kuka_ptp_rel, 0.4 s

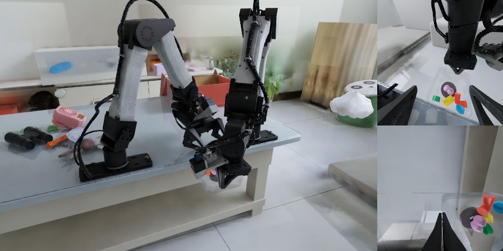R joints 136 96 42 -33 11 45, -160 -31 -22, 9 17 -98, 100 1 9, 2. L joints -69 109 47 -39 70 101, -56 -60 48, -90 -28 -34, -30 95 1, 94. Camera -644 272 396, 85 -35 -39, -38 -92 0

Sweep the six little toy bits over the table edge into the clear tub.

R: PTP_REL {A1 1.60, A2 0.15, A3 4.71, A4 -7.93, A5 2.71, A6 1.75}
R: GRIP(0.0)
L: PTP_REL {A1 9.88, A2 -2.60, A3 -0.53, A4 0.07, A5 -0.47, A6 -1.84}
